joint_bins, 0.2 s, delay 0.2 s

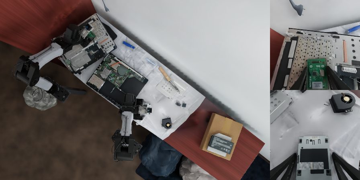R joints 32 94 40 -34 37 88, 254 -269 13, 34 -50 -80, -83 -56 -1, 94. L joints 3 98 56 -8 8 14, 435 307 83, 64 -10 -76, -22 -97 -6, 50. Camera 282 -170 1265, 3 2 -100, 59 -81 0

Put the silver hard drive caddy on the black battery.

128 128 128 128 128 128 159 128 128 128 128 128 128 97
